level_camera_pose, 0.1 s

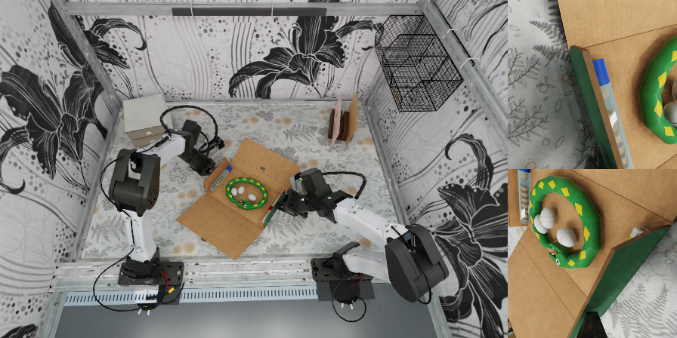R 101 868 354, -66 72 19, 72 69 -11, 0. L -139 898 502, 49 87 -2, 60 -35 -72, 0. Camera 936, 1 87 50, 100 -2 0
R525717339434572519572569489000 L465724376549587498560465428000

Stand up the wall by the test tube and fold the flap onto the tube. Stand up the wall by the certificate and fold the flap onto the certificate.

R526717338433572519571569489000
